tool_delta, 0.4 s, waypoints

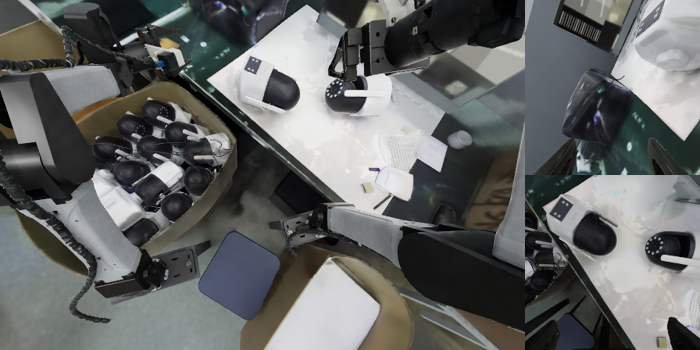R 203 247 281, -11 88 47, 96 -2 27, 93. L -166 402 462, 80 15 58, 17 88 -45, 65. Camera 558, 12 96 27, 99 -12 0

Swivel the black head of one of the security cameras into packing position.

L529603572505539557499
